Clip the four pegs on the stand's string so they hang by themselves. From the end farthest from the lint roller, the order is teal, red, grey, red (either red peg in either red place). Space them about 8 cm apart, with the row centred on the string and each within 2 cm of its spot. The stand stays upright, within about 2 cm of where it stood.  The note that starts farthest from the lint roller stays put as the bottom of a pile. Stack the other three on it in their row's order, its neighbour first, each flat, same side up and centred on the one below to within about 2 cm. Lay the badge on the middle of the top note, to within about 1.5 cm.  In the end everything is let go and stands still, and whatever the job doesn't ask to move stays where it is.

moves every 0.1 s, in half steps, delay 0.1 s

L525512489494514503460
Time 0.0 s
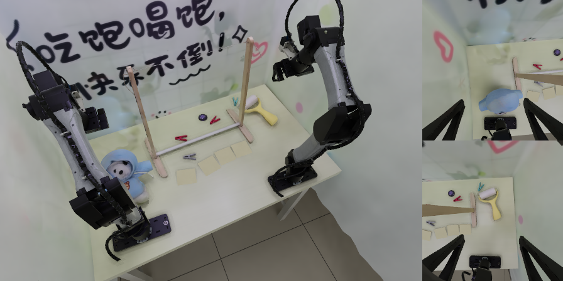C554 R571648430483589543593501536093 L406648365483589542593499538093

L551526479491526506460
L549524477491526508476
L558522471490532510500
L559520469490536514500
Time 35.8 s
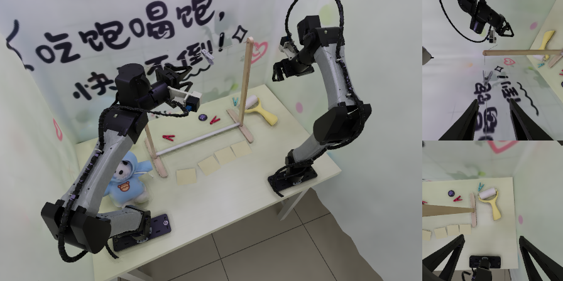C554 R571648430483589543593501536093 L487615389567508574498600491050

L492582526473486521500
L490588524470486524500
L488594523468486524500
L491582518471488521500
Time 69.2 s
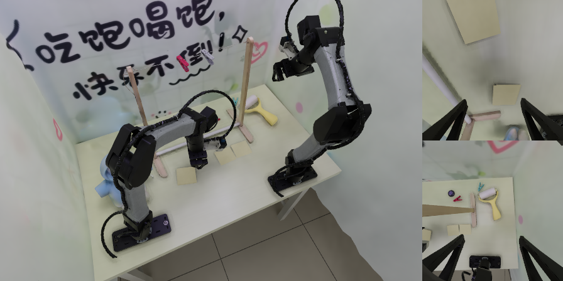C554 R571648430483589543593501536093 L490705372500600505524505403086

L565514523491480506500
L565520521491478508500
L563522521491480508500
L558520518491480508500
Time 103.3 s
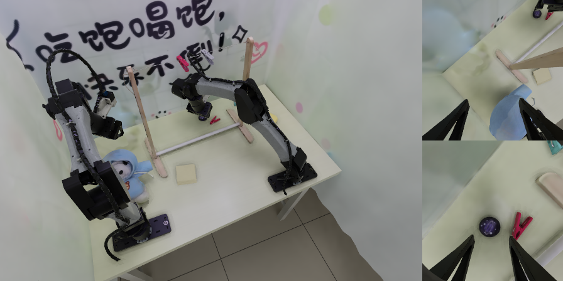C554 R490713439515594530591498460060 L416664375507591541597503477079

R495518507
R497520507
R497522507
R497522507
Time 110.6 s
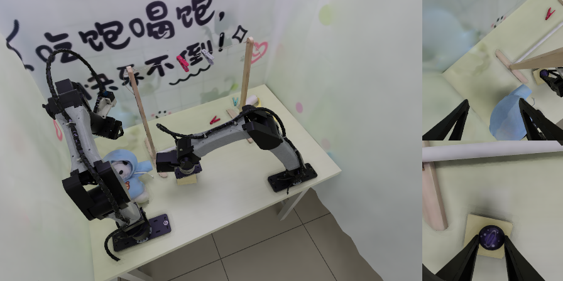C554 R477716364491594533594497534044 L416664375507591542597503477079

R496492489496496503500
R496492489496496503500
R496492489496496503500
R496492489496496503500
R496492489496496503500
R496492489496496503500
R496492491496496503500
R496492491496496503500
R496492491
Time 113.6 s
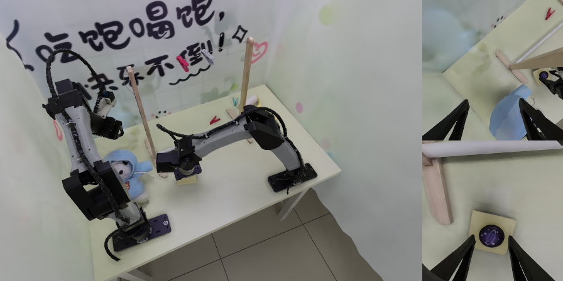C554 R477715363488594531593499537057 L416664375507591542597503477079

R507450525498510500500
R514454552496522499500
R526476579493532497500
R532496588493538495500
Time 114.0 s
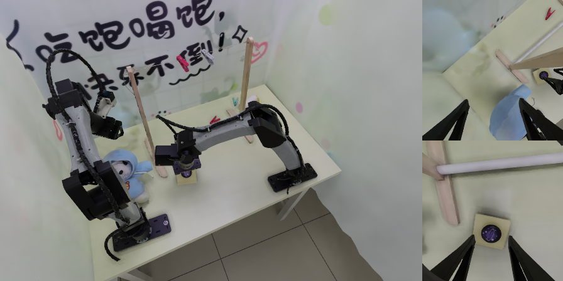C554 R476708367489594531595501532057 L416664375507591542597503477079

R531506572491534496500
R532506563489534496493
R532502563487534496493
R529502558487532498500
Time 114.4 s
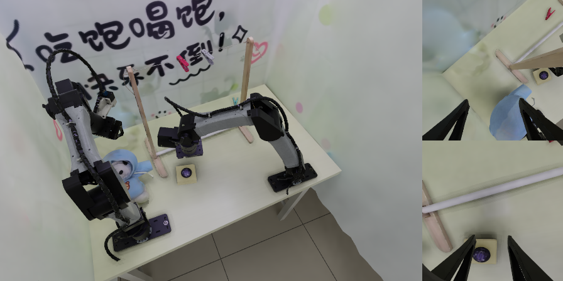C554 R481708383497595531599499512051 L416664375507591542597503477079

R528496562486534501500
R528494562486536501500
R524492557486534501500
R529496560486536501500
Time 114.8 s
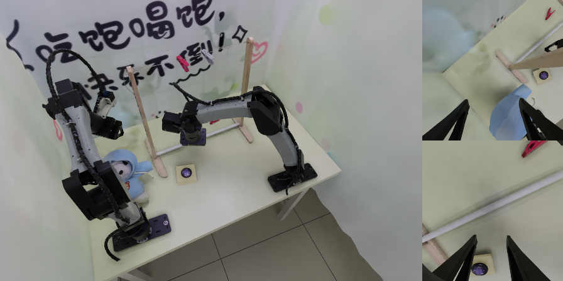C554 R485706394501596529600500497051 L416664375507591542597503477079

R533504561486536499500
R534510555485532497500
R537516558486534499500
R537526558486534499500
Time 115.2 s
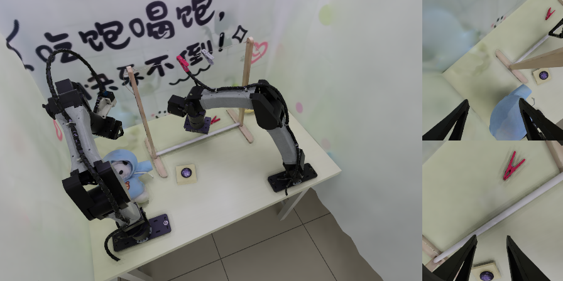C554 R489703407504597526598502479051 L416664375507591542597503477079

R536532552483534497500
R535530557483534497500
R533532559484536499500
R534534553483534497500
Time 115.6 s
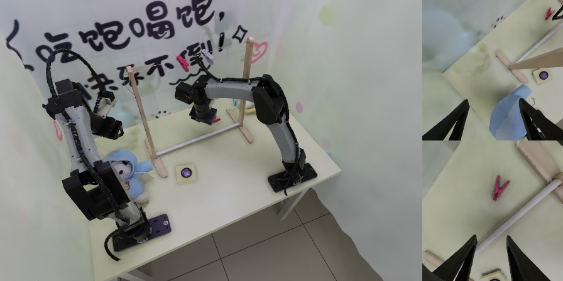C554 R495702419506597522592503462051 L416664375507591542597503477079

R538532552483534497500
R535530547484532499500
R531528539484528499500
R527530528484524499500
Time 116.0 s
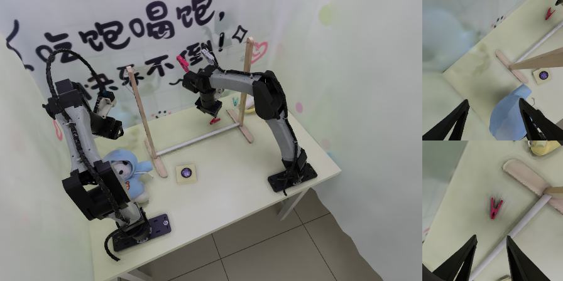C554 R500701430507598519585504447051 L416664375507591542597503477079

R520536519485520497500
R516542511485516497500
R514544508485514497500
R513544506486512499500
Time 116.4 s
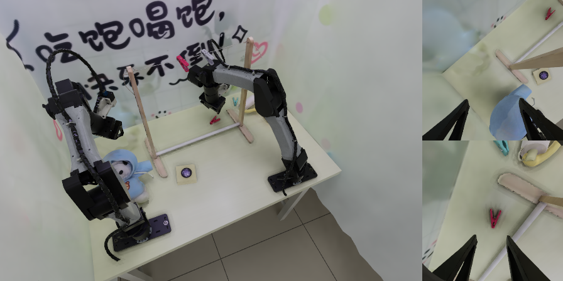C554 R504701436508598517579504439051 L416664375507591542597503477079

R511540506487510498500
R507540505487510498500
R505542505487510498500
R505542505487510498500
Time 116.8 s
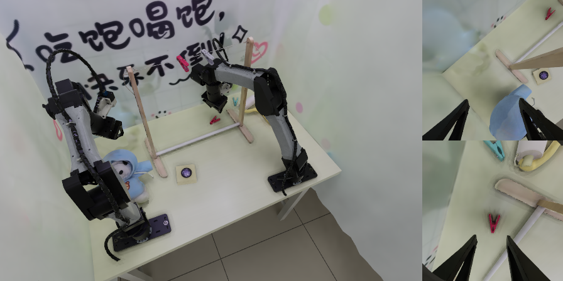C554 R506702438508598515577504436051 L416664375507591542597503477079

R504540501487508498500
R504536497489506498500
R499534492489504498500
R498534490489504498500
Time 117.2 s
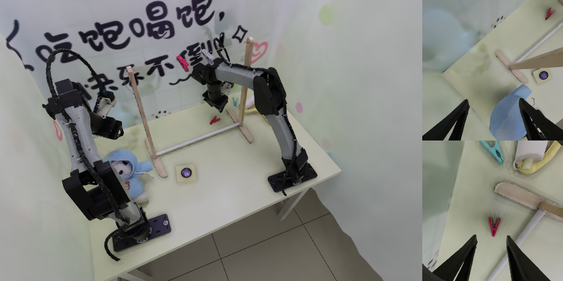C554 R507703440508599515575503434051 L416664375507591542597503477079

R498534490489504498500
R498534490489504498500
R499532492489504498500
R499520494494502499500
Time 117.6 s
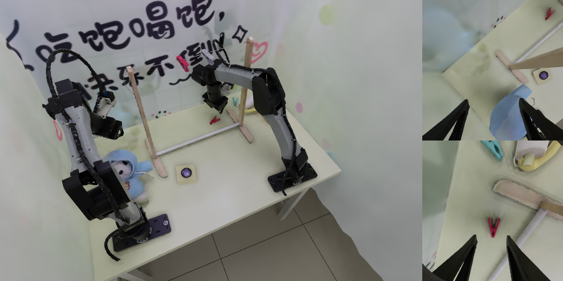C554 R507706439509599512575501433051 L416664375507591542597503477079

R500506498
hold
hold
R500496502
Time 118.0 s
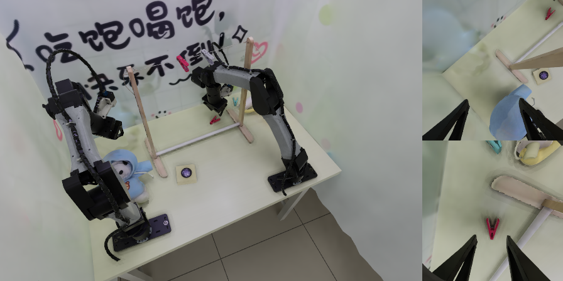C554 R507708439510599509574499433051 L416664375507591542597503477079

R500496502
R500496502
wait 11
R500516502500502500500
R500532502
R500540502500504500500
R504548499
R504546499
R504540499
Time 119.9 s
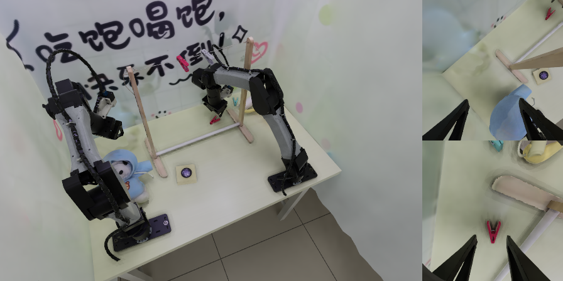C554 R506711439509599510573500432051 L416664375507591542597503477079

R504538499
R504538497
R506542497
R507546495
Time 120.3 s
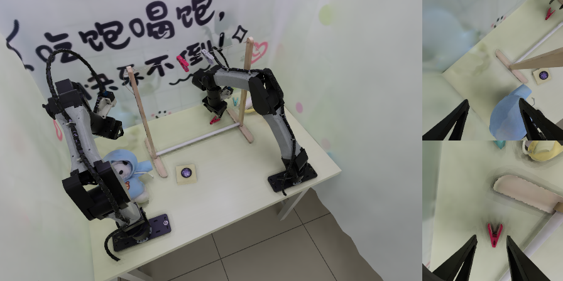C554 R506713440508599511573502432051 L416664375507591542597503477079

R507540495
R507542495
R507544495
R507544495495502495500
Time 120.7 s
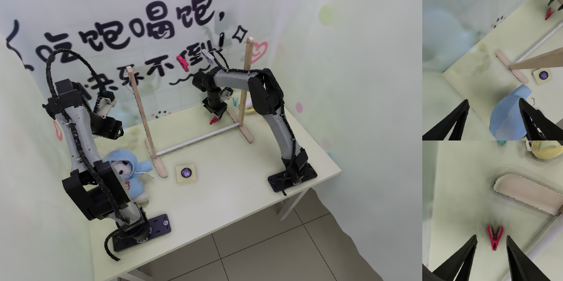C554 R506715440507599512573503432051 L416664375507591542597503477079

R509540494495502495500
R507536493495502495500
R509536492495502495500
R508536490495500495500
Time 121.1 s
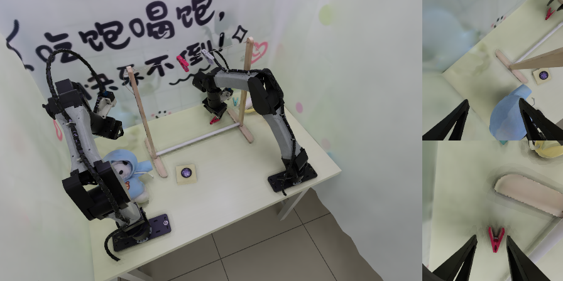C554 R506715440507599512573503432051 L416664375507591542597503477079

R508536490495500493500
R507530493495500495500
R505520495
R502508498
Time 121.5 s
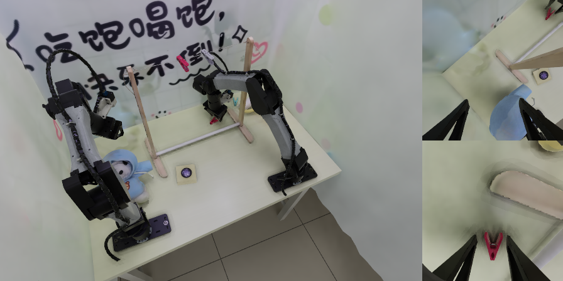C554 R507719440509599510573500432051 L416664375507591542597503477079

hold
hold
R500498500500500500460
R500500500500500500460
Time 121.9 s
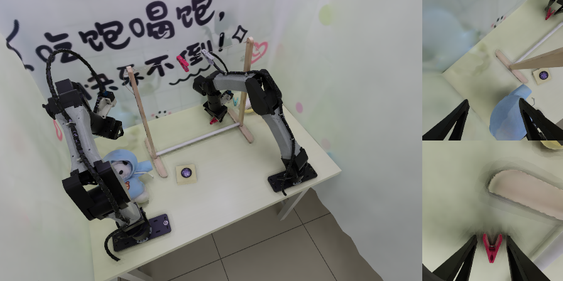C554 R507720439509599510573500432033 L416664375507591542597503477079

R500498498500500500477
R500498498500500500495
R500500498500500500495
R500498500500500500495
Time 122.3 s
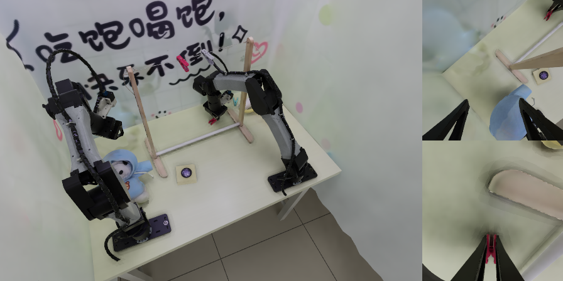C554 R507720439509599510573500432016 L416664375507591542597503477079

R495472497506490497505
R491444494511480496500
R488430490519466492500
R485414486527454491500
R484420493524462496500
R492434499518474499500
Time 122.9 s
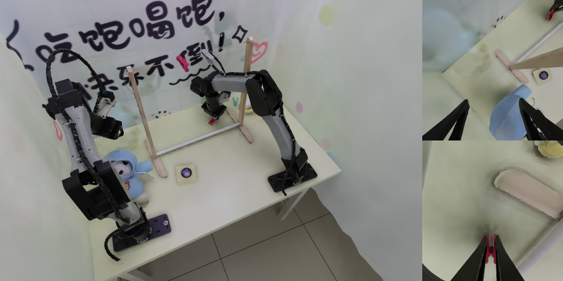C554 R506716437512598516581500441016 L416664375507591542597503477079

R496456511513486502500
R500468510510492500500
R499470508509494503500
R497470509509496503500
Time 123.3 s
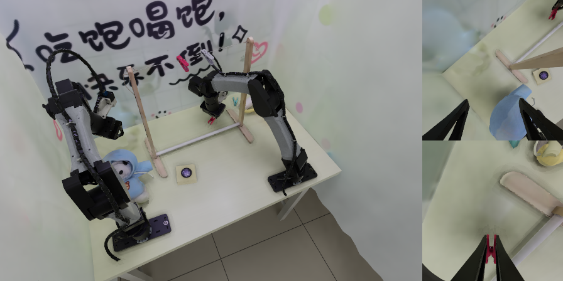C554 R505713436512597520585501447016 L416664375507591542597503477079

R497470507507496505500
R495474507507498505500
R497484505
hold
